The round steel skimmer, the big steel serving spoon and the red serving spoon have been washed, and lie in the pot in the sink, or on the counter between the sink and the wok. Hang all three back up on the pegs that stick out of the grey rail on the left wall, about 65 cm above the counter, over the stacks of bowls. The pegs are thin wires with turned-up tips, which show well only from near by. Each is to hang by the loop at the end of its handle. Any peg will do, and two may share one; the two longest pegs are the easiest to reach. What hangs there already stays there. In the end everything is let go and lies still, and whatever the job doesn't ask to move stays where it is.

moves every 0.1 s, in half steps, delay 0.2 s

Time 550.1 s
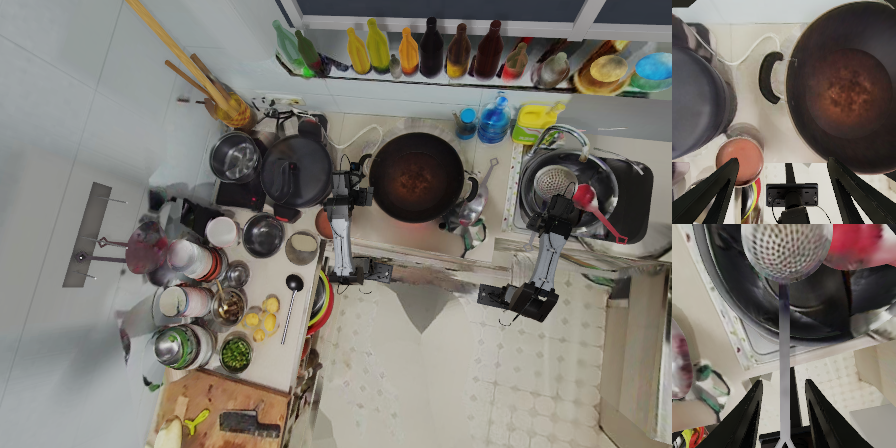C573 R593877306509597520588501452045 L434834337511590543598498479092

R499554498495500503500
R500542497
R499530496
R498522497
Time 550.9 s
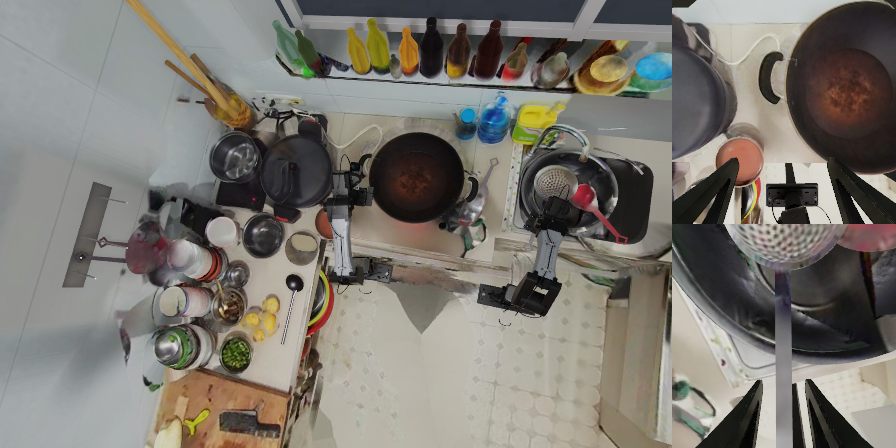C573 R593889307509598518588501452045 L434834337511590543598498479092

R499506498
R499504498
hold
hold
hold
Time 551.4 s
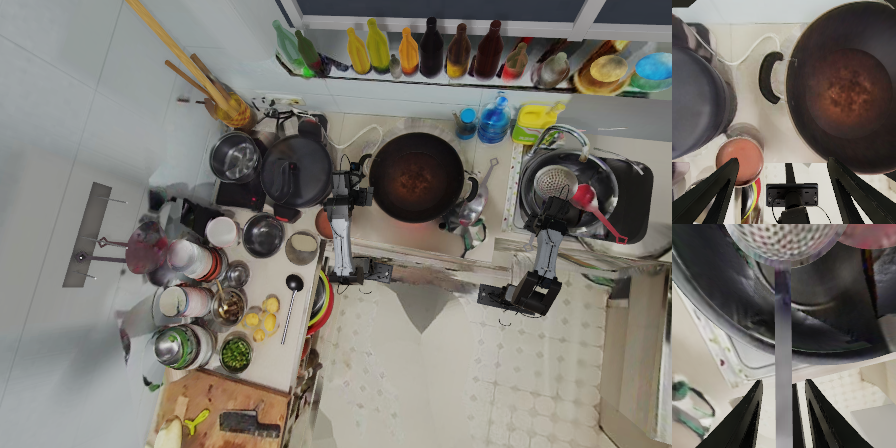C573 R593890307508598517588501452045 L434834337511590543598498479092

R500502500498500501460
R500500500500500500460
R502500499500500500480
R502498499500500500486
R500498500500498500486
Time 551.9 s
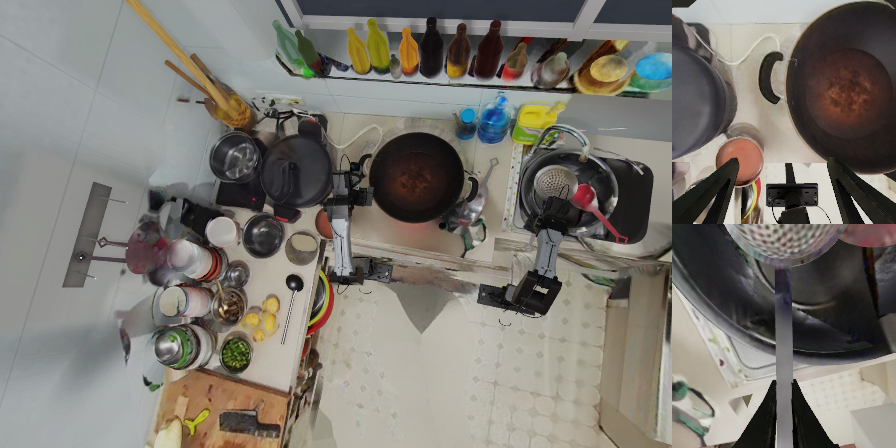C573 R593890306508598517588501452015 L434834337511590543598498479092

R500498500500498500486
R500492500
R500484500
R499460498
R498434501
R497398500
R501370504511500495490
R502356510517500493490
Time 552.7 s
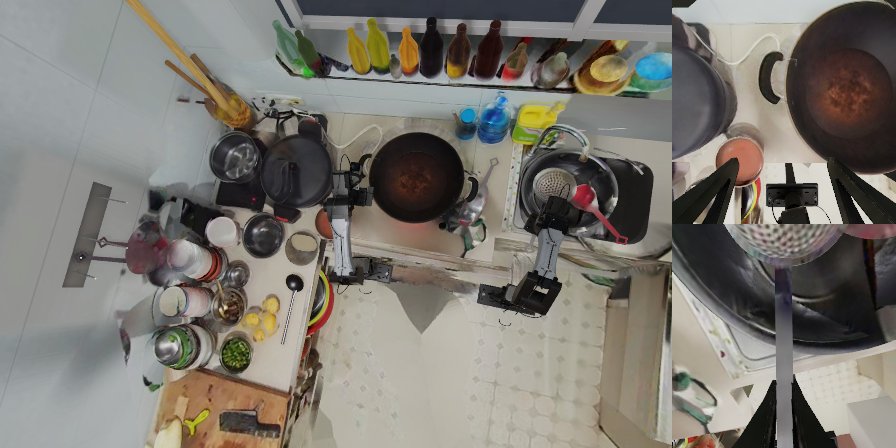C573 R592887303506599511588500452015 L434834337511590543598498479092

R504354517522500490490
R504382512519500492490
R502410510517500493490
R501438512515500494490
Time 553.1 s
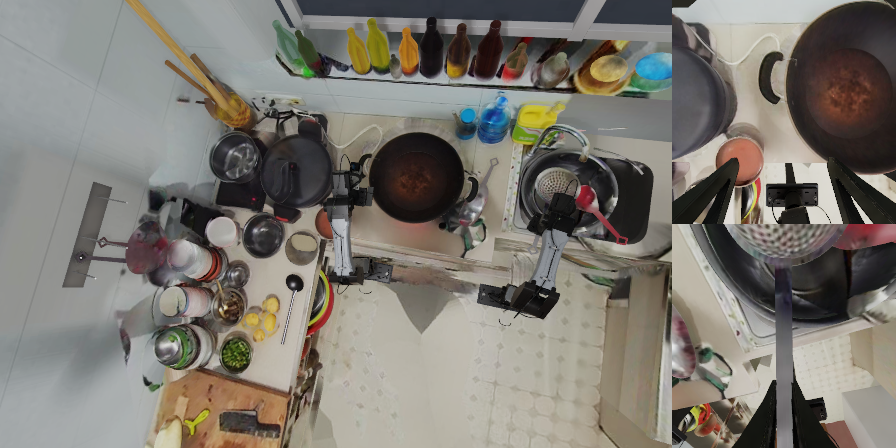C573 R591870301505599510588500452015 L434834337511590543598498479092

R501454512515500494490
R501460512514500495490
R501460512514500495490
R501460512514500495490
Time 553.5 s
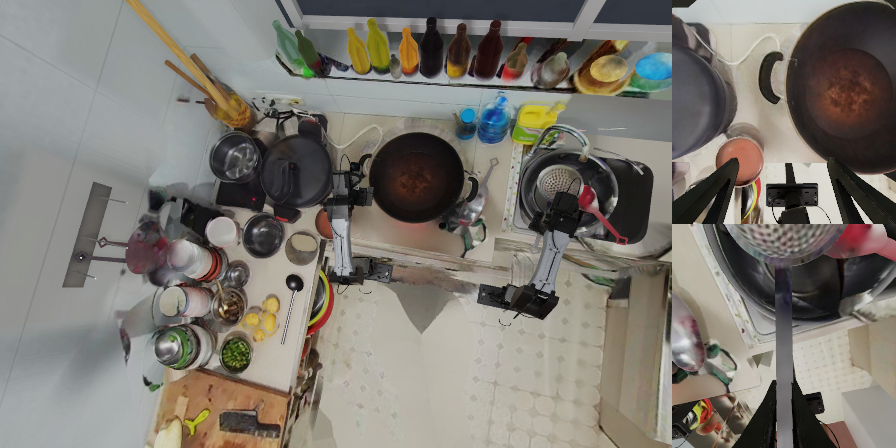C573 R591866301505599511588500452015 L434834337511590543598498479092

R504460512515500494490
R501468509513502494490
R501480504508502497490
R501492504
hold
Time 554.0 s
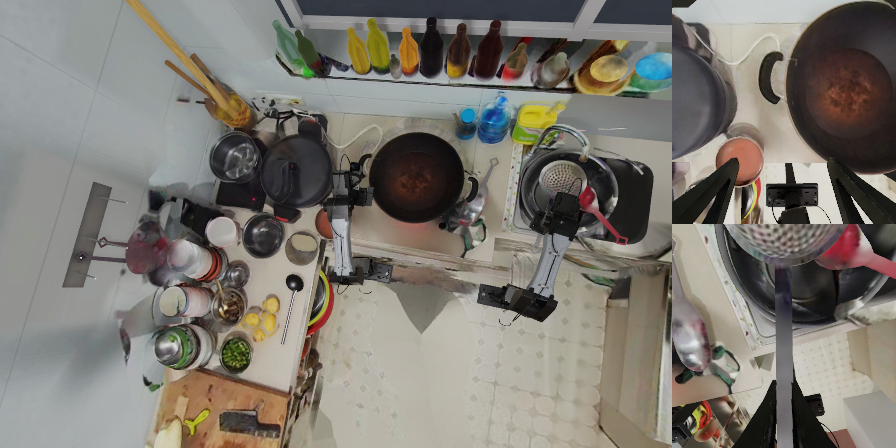C573 R591861302508598516588501453015 L434834337511590543598498479092

hold
hold
hold
R490496500501496502490 L505494497508506501500
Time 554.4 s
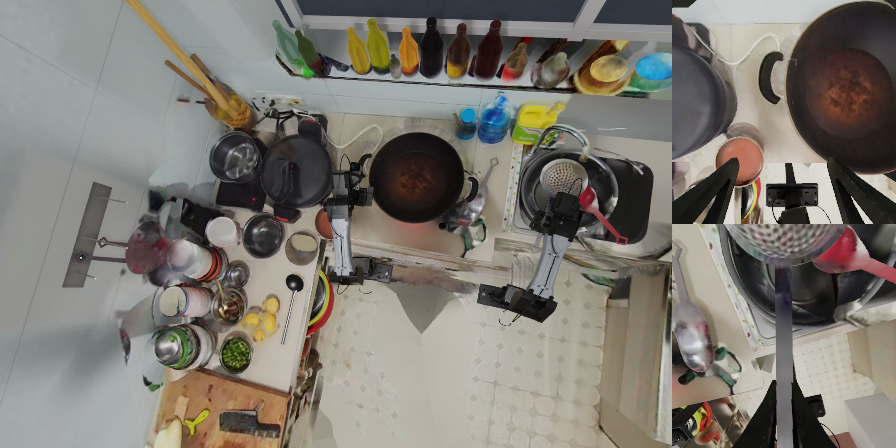C573 R591860303508598517588501452015 L434834337511590543598498479092

R478490500502494503490 L511486492516514501500
R451474500507488507490 L527466483539530504495
R427458500515482511490 L543444475561548506495
R404440499524478517490 L561432465576564511493
R393430497527474520490 L573430461582572513500
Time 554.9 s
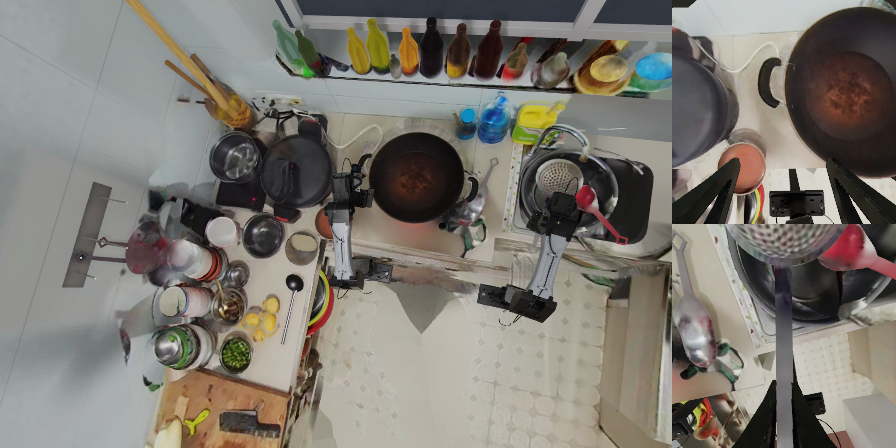C573 R587859303506598517590502456015 L435834337512585552596503473089

R389426495527474525490 L580438461581578519494
R389426492527472528490 L583446459582578523500
R390426489526472530490 L588448458584578526493
R389424485526470533490 L590450451586576528495
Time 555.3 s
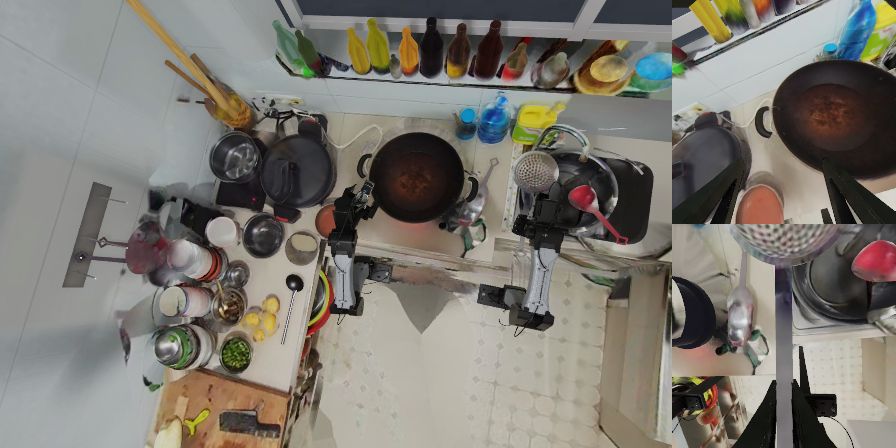C573 R571848302495595531594515470015 L444822333528554579583528451081

R390422482527470535490 L592450443588574531494
R392422478525468536490 L591450434589572533500
R394422474524466537490 L588460426589570533493
R396420473522464536490 L585464416593566532495
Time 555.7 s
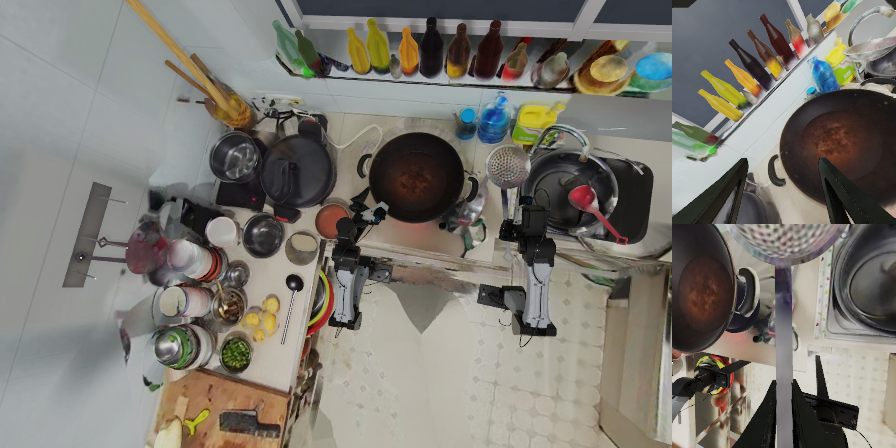C573 R554835300476588542594531489015 L456812328553516583558564451072

R397422472522462536490 L581472402596564533494
R397420472522462536490 L576478393598562532500
R401422469520460535490 L565486384600558528493
R401424467517458535490 L559494376602556527495
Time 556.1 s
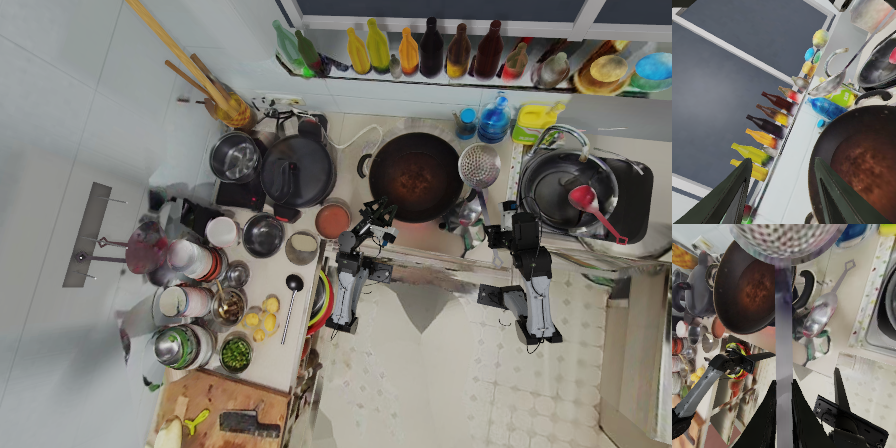C573 R539823296455577546589545510015 L468805318576486563535591478064

R402428464514456534490 L548506366602554524494
R402430461513454532490 L540512362604552520500
R401438459509454530490 L528524368598546514494
R398446462506452530490 L519530374591542512500
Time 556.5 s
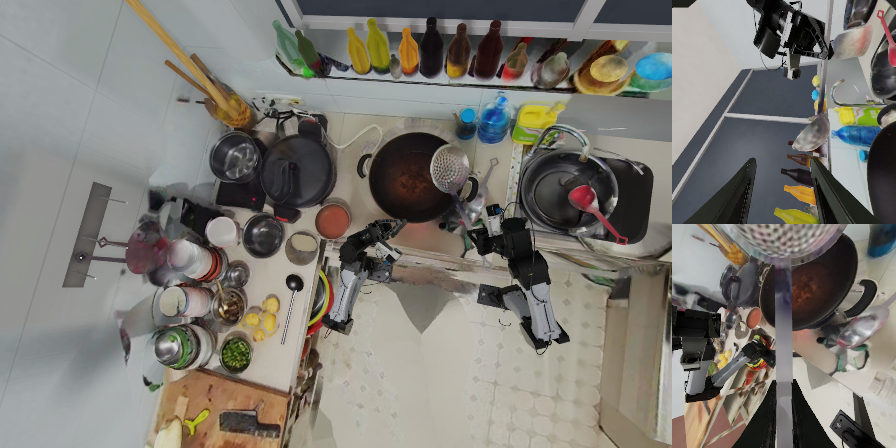C573 R524812291435563542576556532015 L477801300591468525526593525056

R395456458503450525490 L510528403570530510500
R395462454500450524490 L503522427555522505500
R399470453499452520490 L500512454536514502500
R405476452498454518490 L499510474519508503500
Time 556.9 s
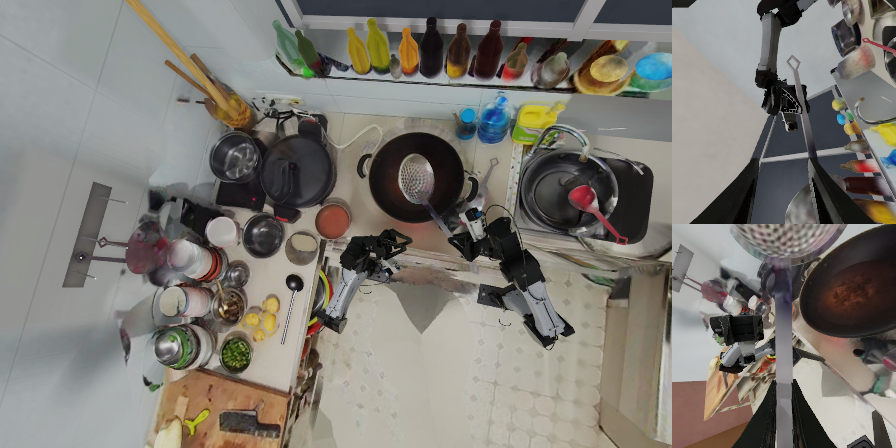C573 R508803285419551527558563552015 L480804282594468492531576557051

R426486461498464514490 L500506486510504503500
R445490470497472510490 L499502488506504501500
R470494482497482507490 L499500491
R481494491501488504490 L499500491
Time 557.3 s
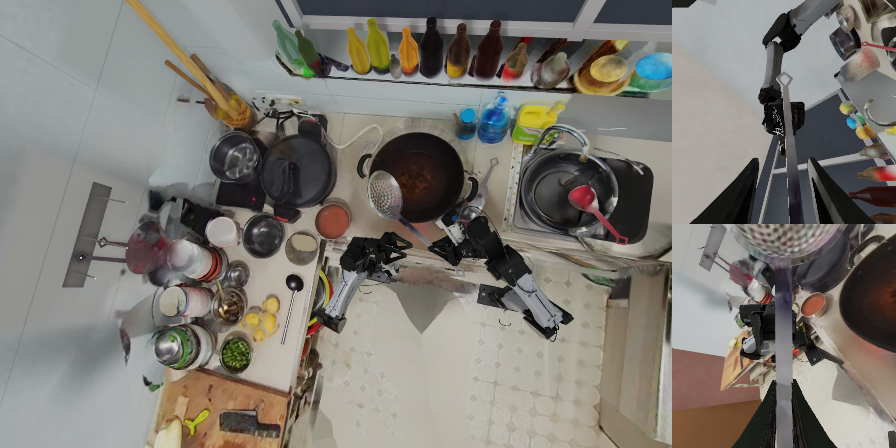C573 R494800278411545509541568561015 L480805279594470485532570564051

R489494495502492506490 L501502494
R489494495503492505490 L499500496
R490496497503492505490
R491498494502492503490
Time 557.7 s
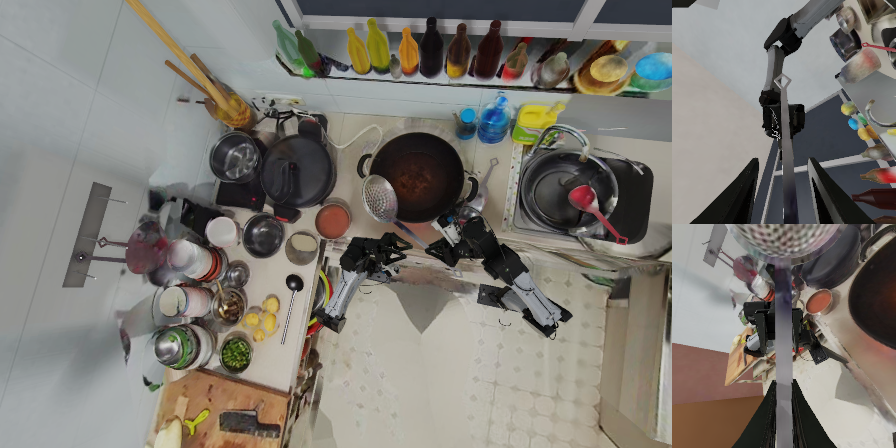C573 R493800277410544506538569561015 L480805278594471484533569564051

R492500496502494503490
R493502497
R496506501
R498510501
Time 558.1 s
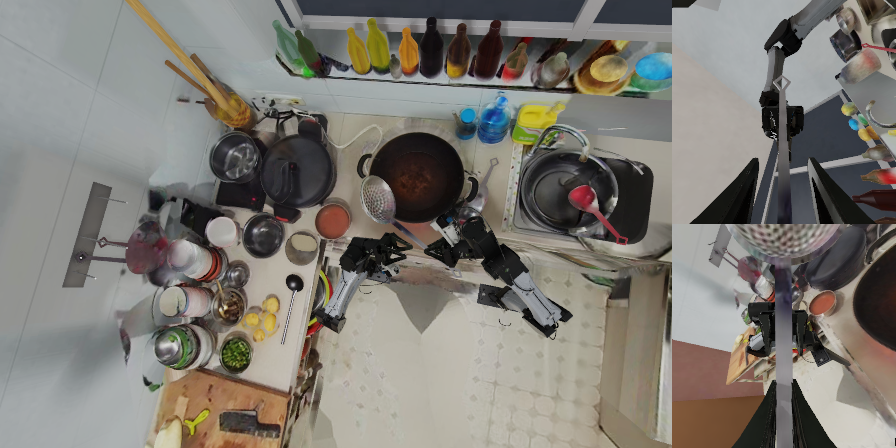C573 R492798277409542505535569563015 L480805278594471483533569564051

R500510503
R500510503
R500508503
R500504503
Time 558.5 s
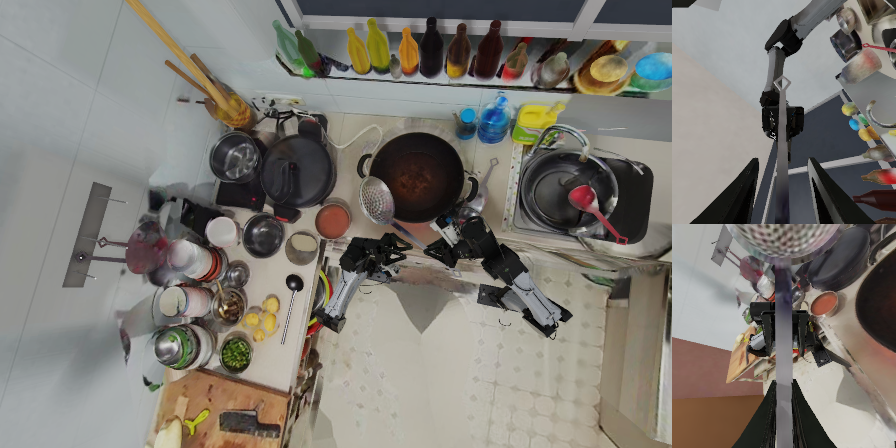C573 R491798276409542504534569564015 L480805278594471483533569564051

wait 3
L502496503
L503492508
L508482519502500496500
L515472529
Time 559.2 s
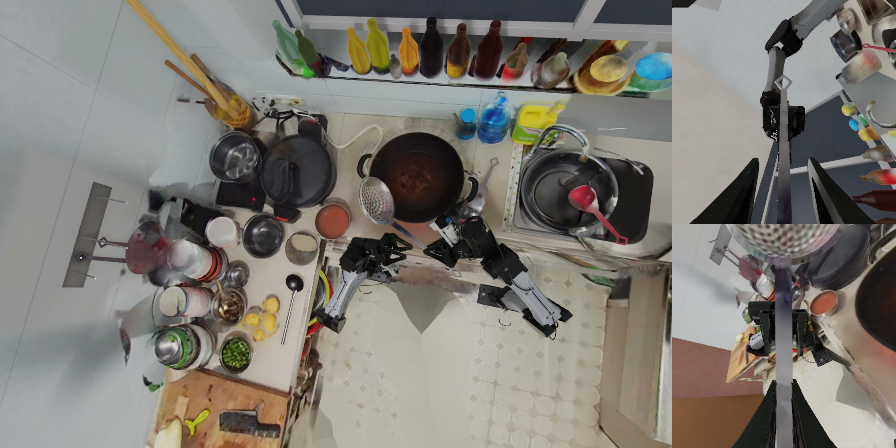C573 R491799276409542504535569564015 L480805278594471483533569564051

L523462540498500497500
L521444537
L519436531507500493500
L519436531507498493500
